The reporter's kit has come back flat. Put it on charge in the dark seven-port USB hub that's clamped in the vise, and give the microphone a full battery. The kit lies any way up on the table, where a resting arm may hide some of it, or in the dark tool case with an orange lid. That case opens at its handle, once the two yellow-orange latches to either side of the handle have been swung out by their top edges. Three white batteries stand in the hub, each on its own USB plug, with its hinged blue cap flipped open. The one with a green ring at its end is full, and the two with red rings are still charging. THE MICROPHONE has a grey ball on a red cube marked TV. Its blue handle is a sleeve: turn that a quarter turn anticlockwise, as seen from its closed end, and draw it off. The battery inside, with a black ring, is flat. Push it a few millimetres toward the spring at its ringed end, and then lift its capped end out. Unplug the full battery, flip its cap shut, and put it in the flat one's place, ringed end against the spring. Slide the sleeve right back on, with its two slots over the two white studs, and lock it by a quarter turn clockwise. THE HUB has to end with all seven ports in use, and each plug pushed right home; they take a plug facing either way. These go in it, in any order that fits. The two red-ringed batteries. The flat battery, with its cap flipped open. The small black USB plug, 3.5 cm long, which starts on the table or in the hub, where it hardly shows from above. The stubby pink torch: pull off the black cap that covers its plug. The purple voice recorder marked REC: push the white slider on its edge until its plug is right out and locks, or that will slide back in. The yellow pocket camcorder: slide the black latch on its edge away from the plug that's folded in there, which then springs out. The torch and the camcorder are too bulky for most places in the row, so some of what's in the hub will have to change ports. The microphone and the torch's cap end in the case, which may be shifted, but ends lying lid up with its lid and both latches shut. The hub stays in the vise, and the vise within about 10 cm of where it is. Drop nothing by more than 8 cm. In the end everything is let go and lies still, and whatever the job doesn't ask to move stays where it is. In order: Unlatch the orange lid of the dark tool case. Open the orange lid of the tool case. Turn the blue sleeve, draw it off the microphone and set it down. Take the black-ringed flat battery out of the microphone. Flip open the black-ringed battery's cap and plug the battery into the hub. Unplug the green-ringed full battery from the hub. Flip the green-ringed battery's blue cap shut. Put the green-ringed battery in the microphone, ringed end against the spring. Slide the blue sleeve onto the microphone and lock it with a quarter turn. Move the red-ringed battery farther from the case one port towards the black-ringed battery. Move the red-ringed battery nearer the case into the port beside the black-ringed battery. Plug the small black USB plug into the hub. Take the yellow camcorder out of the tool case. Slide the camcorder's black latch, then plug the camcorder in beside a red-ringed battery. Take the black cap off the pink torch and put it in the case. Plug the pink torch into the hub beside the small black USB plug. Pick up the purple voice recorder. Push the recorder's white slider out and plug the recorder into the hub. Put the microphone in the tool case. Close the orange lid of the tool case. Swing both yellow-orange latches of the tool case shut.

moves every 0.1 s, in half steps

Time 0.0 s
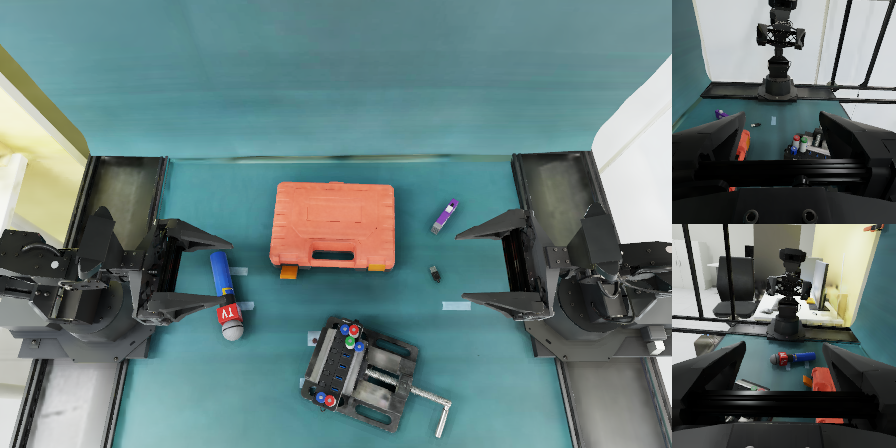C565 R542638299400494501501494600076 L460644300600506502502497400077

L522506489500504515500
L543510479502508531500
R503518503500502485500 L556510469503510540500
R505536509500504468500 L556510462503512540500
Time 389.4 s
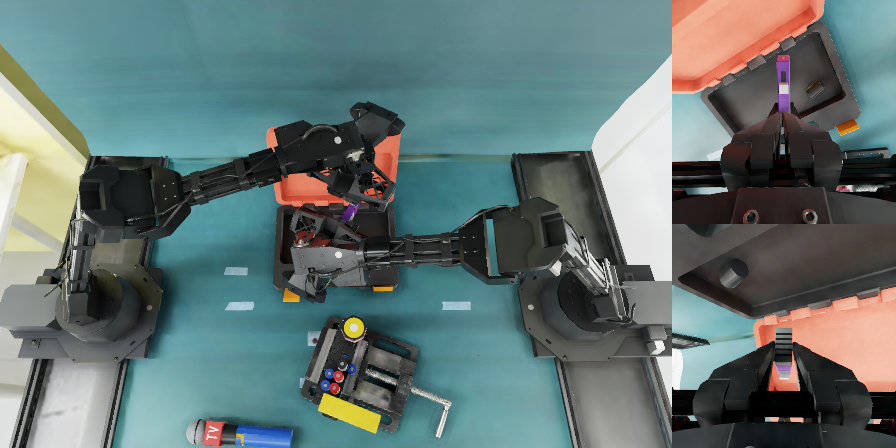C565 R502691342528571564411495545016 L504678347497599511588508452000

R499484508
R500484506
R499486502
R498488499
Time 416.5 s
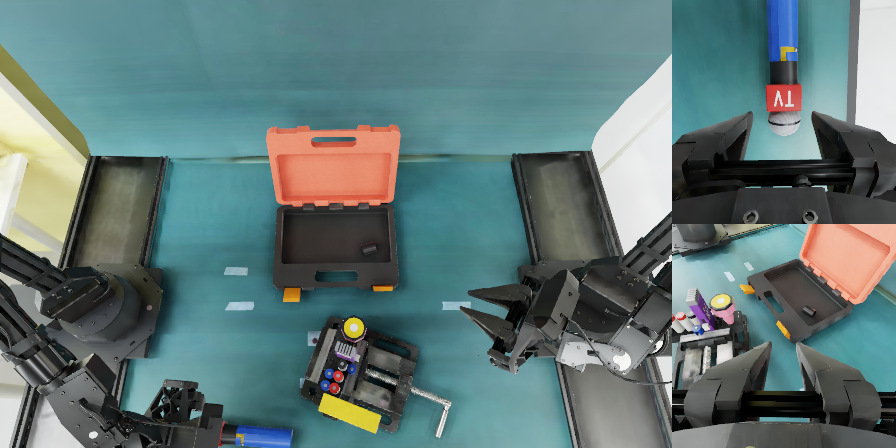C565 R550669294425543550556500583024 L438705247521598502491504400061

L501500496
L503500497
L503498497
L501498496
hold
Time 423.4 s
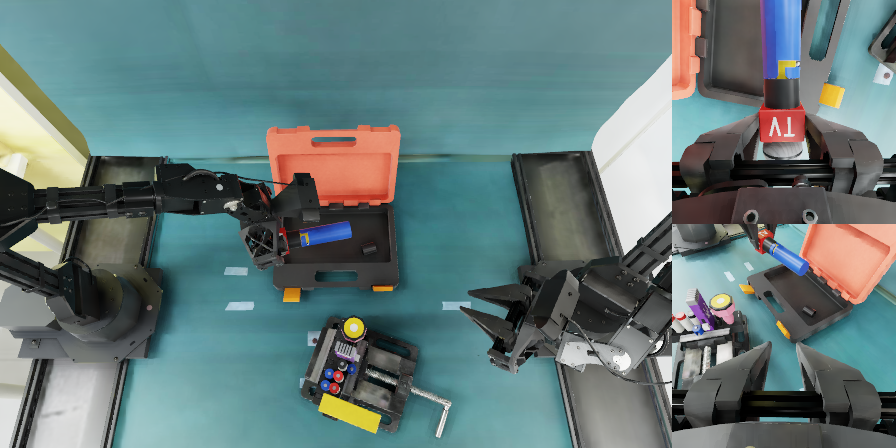C565 R550669294425543551556500583024 L471691331516598507521503402040

L569508558502494494490
L567508553502496494490
L551502540502498494490
L538508528502500494490
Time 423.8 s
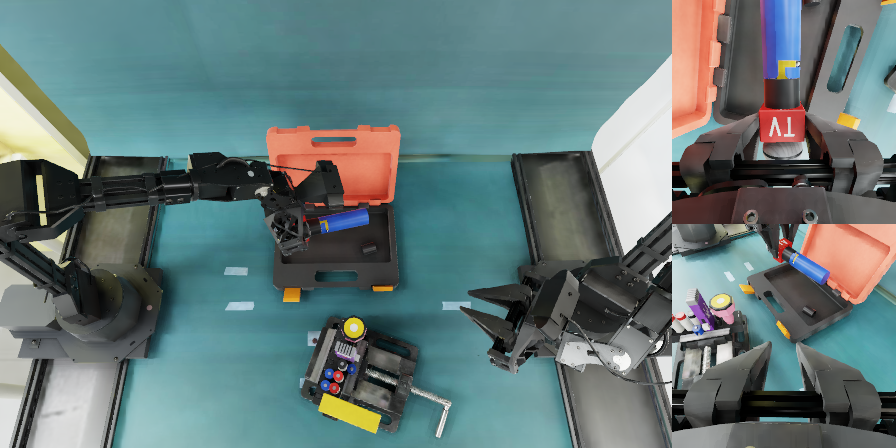C565 R550669294425543551556500583024 L480695338515599507524503403040

L530512521502500494490
L527514518502500494490
L526510517503500493490
L522506515501500492490
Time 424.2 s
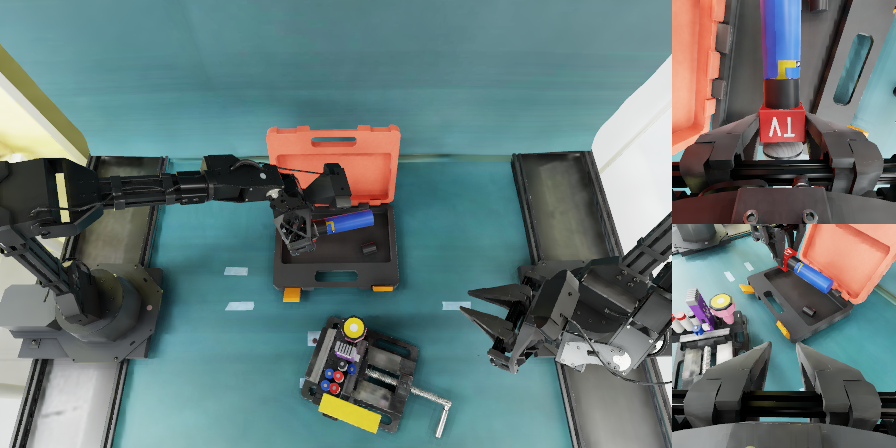C565 R550669294425543551556500583024 L482700340515599507524503403040

L520500515501500492490
L520500515503500493490
L520498515503500493490
L520498515502500494490
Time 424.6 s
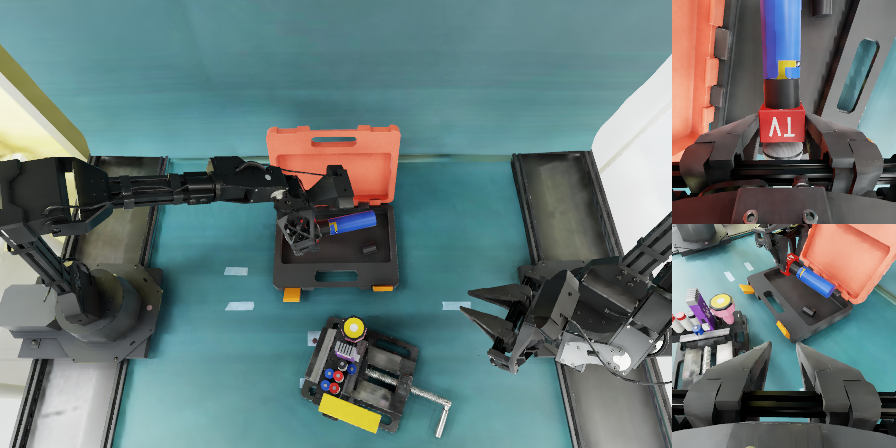C565 R550669294425543551556500583024 L484703340515599507524503403040

L519496512502500494490
L515492510503500493490
L513486510503500493490
L511484509502500494490
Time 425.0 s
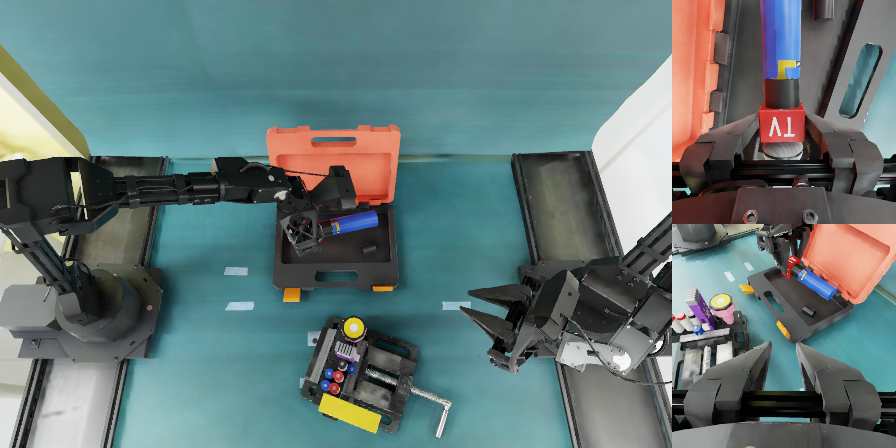C565 R550669294425543551556500583024 L485704341515599507524503403040

L510484508502500494490
L510486508502500494490
L510484508502500494490
L510484508502500494490
L507486505
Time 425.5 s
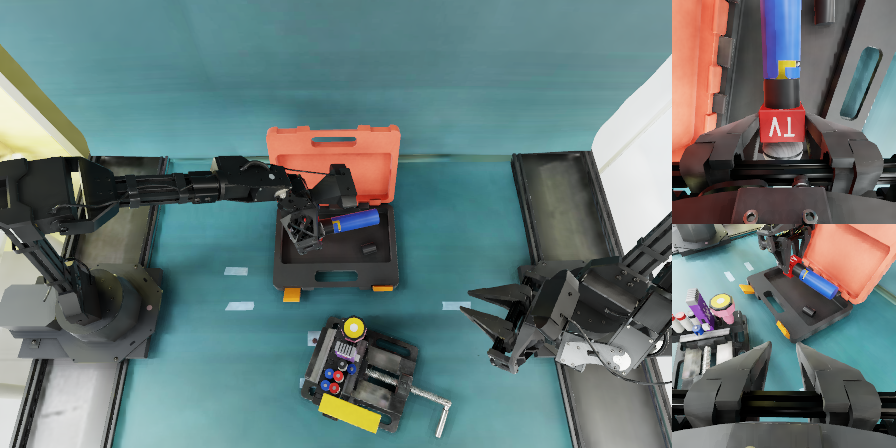C565 R550669294425543551556500583024 L485704342516598507524503403040

L504488501
L502490501
L503492499
L502496501
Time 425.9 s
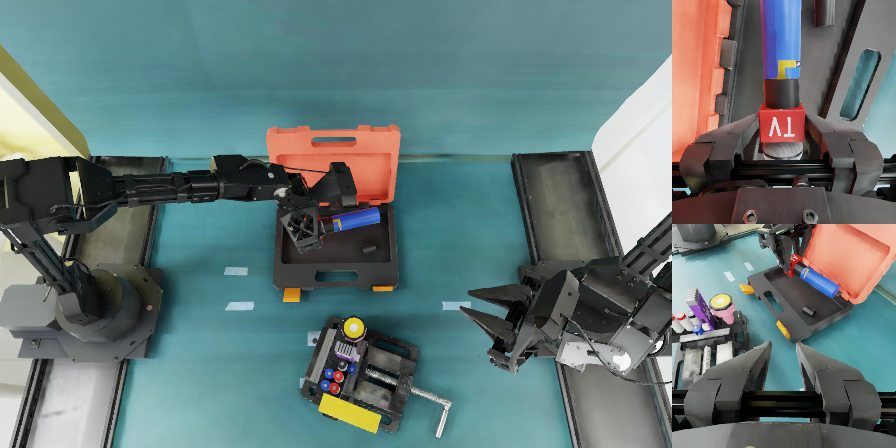C565 R550669294425543551556500583024 L486703342517598508524503403040

hold
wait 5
L500520500
L500532500
L496544499
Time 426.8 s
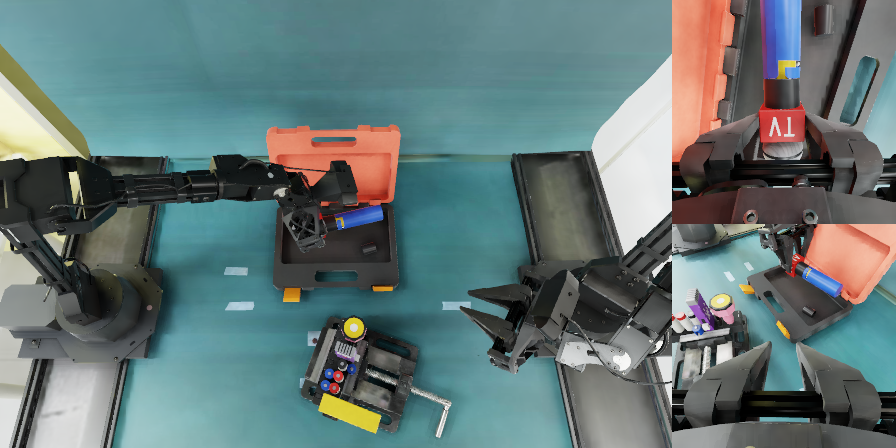C565 R550669294425543551556500583024 L487703343520598509524504403040

L489546496
L489546496498500506490
L487546495498500506490
L487546495498500506490
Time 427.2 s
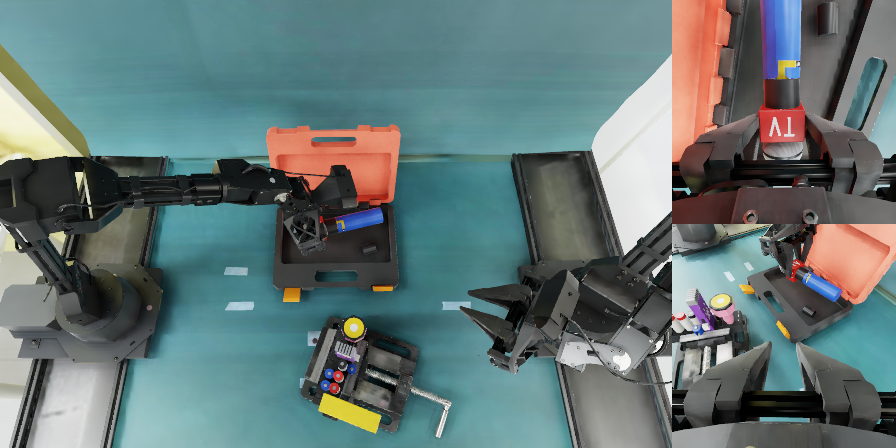C565 R550669294425543551556500583024 L488707343521597509524504403040

L487544495497500507490
L485542494497500507490
L488542493497500507490
L488544493497500507490
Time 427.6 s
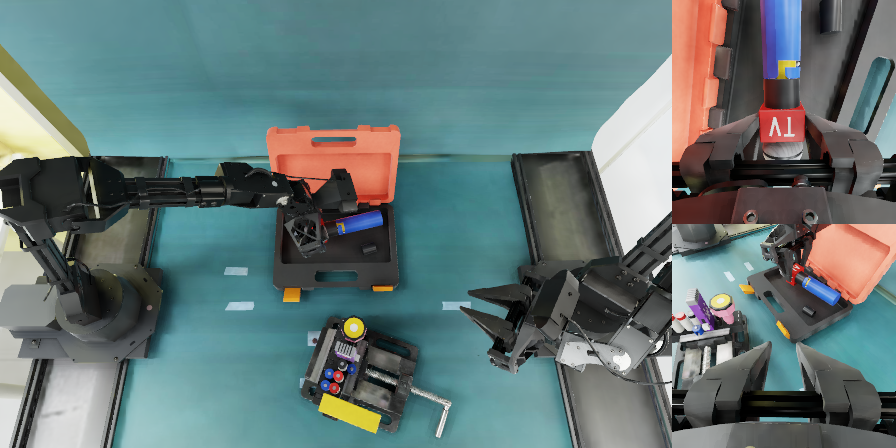C565 R550669294425543551556500583024 L488710343521597509524504403040

L485536494498500506490
L486530492498500506490
L486526492497500507490
L488524493497500507490
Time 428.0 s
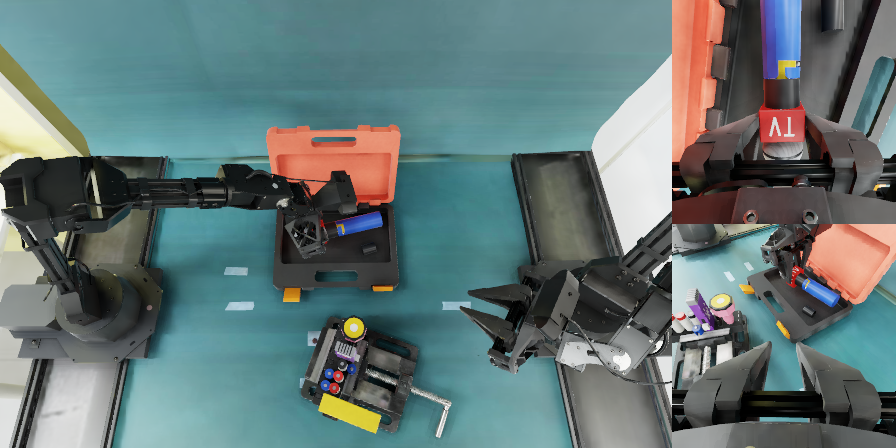C565 R550669294425543551556500583024 L488711343521597509524504403040

L488522493498500506490
L488524493498500506490
L490518494
L493512497
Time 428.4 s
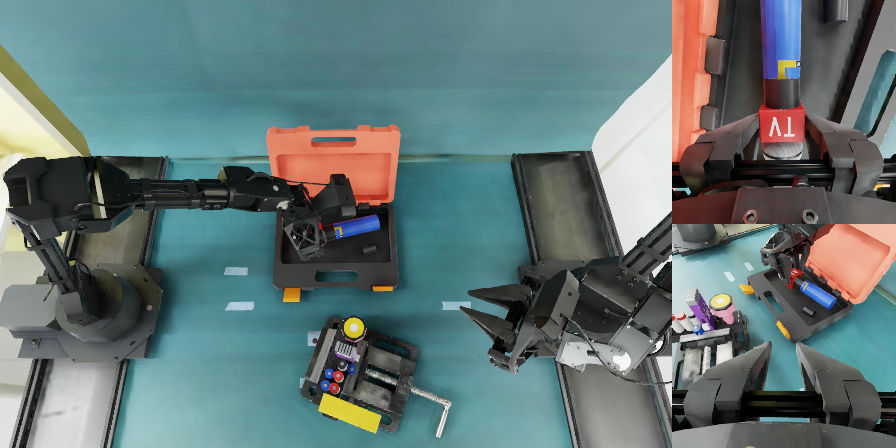C565 R550669294425543551556500583024 L486713342519598508524504403040

L496506499
hold
L498508499
L501512498
